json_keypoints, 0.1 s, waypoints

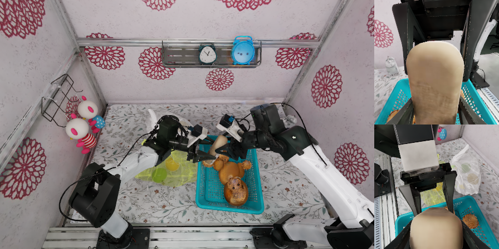R 247 -65 314, 28 73 -63, 93 -38 -3, 59. L 254 -40 268, -17 -98 -12, -98 17 -3, 60. Camera -127 61 885, 63 -1 -78, -1 -100 0
{"right": {"points": [213.9, -151.7, 389.1, 210.7, -49.7, 314.6, 283.5, -79.3, 312.5]}, "left": {"points": [273.8, 77.3, 282.8, 214.2, -33.1, 266.7, 293.2, -47.0, 269.2]}}

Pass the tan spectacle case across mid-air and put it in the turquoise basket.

{"right": {"points": [213.3, -151.1, 389.5, 229.4, -57.1, 314.1, 264.8, -71.9, 313.0]}, "left": {"points": [272.5, 77.0, 282.5, 230.4, -36.8, 266.8, 277.0, -44.4, 268.2]}}
